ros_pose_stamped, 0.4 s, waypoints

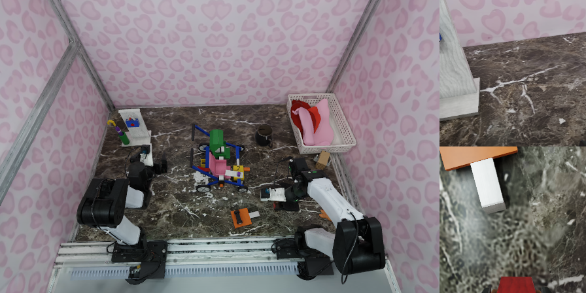R 156 -224 64, 0 37 -93, 100 -4 -1, 35. L 376 288 107, 97 -4 -24, -6 -100 -6, 95. Camera -178 11 986, 55 -1 -83, -2 -100 0
right_pose: {position: {x: 0.1560, y: -0.2237, z: 0.0645}, orientation: {x: -0.707, y: -0.681, z: -0.134, w: 0.135}}
right_gripper: {position: 0.0352}
left_pose: {position: {x: 0.3759, y: 0.2883, z: 0.1069}, orientation: {x: -0.786, y: 0.040, z: -0.617, w: 0.004}}
left_gripper: {position: 0.0950}

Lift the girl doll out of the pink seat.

right_pose: {position: {x: 0.1523, y: -0.2282, z: 0.0517}, orientation: {x: -0.692, y: -0.692, z: -0.151, w: 0.141}}
right_gripper: {position: 0.0000}
